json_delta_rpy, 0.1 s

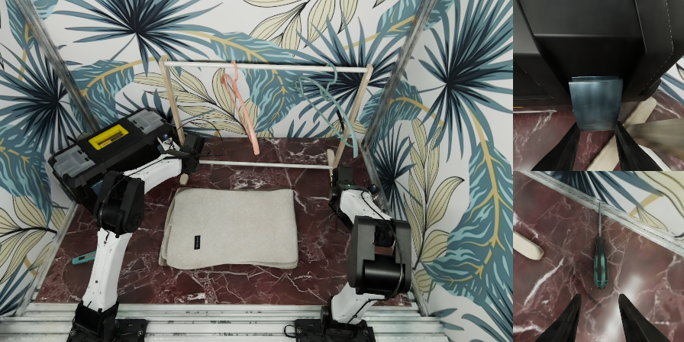R 332 -410 69, 25 -43 -87, -87 -49 -1, 48. L 570 224 81, 61 57 -55, 70 -72 3, 45. Camera -144 -86 884, 63 -1 -77, 0 -100 1

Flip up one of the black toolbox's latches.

{"left": {"position": {"x": -0.1, "y": -0.5, "z": 1.4}, "rotation": {"roll": -0.3, "pitch": -0.3, "yaw": -0.2}, "grip": 0.66}}
